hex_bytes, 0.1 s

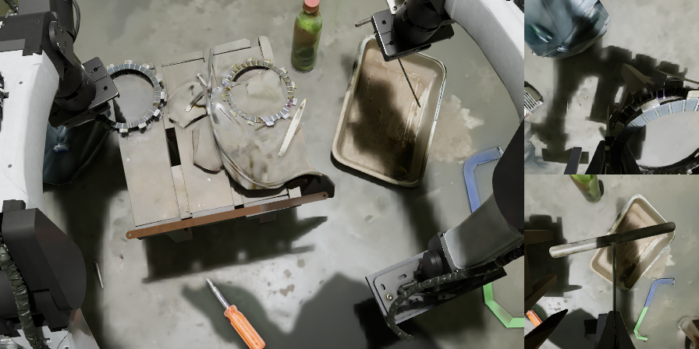R 208 688 393, -2 99 17, 95 -4 31, 2. L -259 711 296, -2 100 9, 87 -3 49, 16. Camera 1054, 0 97 26, 100 0 0

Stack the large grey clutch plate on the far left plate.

80086D8967E67FD879FFF800800800800800800FFF
